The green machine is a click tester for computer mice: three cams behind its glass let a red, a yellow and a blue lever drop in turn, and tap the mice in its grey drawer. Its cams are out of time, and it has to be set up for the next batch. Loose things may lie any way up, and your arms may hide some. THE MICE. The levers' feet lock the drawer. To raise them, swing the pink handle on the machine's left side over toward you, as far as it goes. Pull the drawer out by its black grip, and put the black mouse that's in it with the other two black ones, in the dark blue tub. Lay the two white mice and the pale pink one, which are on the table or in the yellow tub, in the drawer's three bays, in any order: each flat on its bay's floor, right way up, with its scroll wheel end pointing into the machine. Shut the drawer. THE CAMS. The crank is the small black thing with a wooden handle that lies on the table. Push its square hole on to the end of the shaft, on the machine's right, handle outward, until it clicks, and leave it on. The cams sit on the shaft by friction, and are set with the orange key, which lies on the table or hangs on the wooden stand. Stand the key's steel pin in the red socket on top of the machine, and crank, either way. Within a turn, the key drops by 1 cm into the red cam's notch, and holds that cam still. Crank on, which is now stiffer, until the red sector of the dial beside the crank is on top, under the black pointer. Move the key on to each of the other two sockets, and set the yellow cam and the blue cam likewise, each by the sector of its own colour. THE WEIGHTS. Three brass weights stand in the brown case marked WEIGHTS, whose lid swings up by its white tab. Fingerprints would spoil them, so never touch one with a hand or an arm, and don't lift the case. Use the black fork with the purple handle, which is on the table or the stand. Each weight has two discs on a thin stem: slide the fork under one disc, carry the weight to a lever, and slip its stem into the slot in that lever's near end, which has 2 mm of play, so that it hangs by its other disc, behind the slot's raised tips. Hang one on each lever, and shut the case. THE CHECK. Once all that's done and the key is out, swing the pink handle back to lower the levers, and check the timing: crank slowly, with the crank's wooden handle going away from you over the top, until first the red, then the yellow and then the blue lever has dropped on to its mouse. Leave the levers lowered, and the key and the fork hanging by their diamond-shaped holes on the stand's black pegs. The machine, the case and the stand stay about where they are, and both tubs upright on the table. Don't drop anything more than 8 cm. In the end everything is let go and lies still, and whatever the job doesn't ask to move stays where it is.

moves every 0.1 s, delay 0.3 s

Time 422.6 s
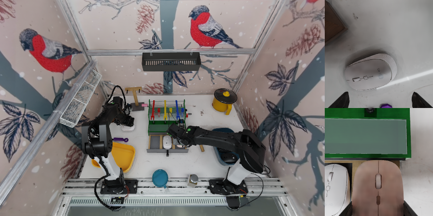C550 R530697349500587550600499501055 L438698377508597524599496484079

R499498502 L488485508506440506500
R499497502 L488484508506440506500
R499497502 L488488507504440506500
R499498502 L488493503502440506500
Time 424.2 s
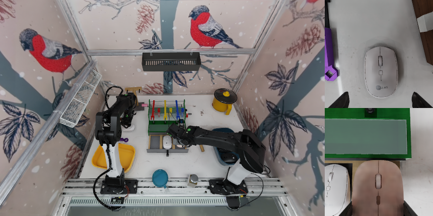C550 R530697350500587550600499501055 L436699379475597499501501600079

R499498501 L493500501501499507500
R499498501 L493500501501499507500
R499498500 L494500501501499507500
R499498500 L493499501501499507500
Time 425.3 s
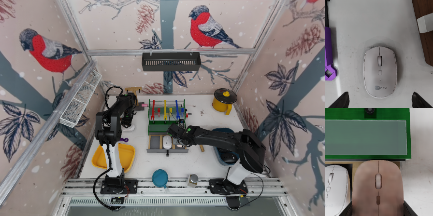C550 R530697350500587550600500501055 L436699380474597500500500600079

R499498501 L497499500500499503500
R499498501 L498499500
R499498501
R499498500
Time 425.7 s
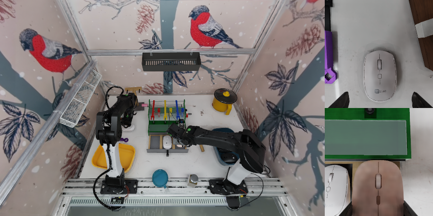C550 R530697350500587550600500501055 L435699380471596500500500600079

R499507501
R499516501
R499516500
R501521499498500499490
R500520500497499499490
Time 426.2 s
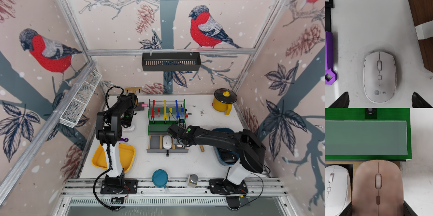C550 R529698350499586550600501501055 L435700380470595499499500600079

R500520500
R502519499497500499490
R502517498
R502515499498499499490
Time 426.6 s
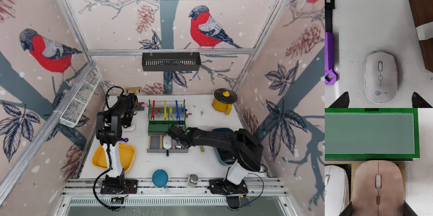C550 R529703350499587549600500501055 L435699380469595499499501600079

R502513499
R502513499498499499490
R502514499
R503513498
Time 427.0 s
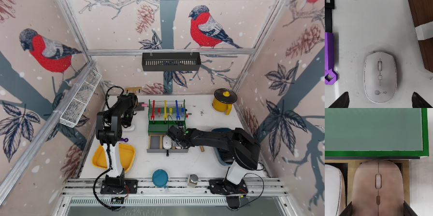C550 R529706350499588547600501501055 L435699380469595499499500600079

R503511498
R503508498
R503506498
R503506498
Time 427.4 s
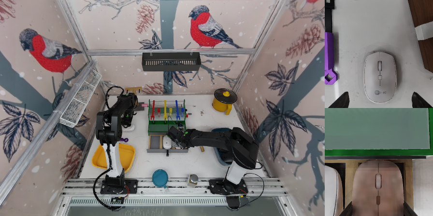C550 R529708350499588547600501501055 L435699380469595499499500600079

R504506498
R504506498
R504506498
R504506498
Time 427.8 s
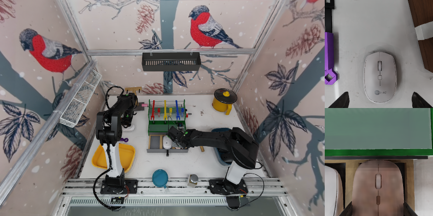C550 R528708350498588547600501501055 L435699380469595499499500600079

R504506497
R504505498
R502504498
R501502499
R501502499
R501502499
R501502499
